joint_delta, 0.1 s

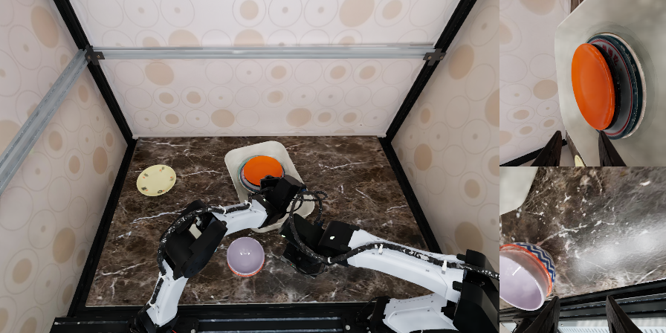R joints 58 78 55 -50 -1 88, 156 -61 112, 15 26 -95, -49 -82 -30, 44. L joints -48 120 80 0 -44 56, 436 -15 118, 88 4 -47, -46 -10 -88, 34. Camera -116 67 894, 62 -2 -78, -2 -100 1

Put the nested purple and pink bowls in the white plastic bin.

R500500500500500500501 L513443457406517460495
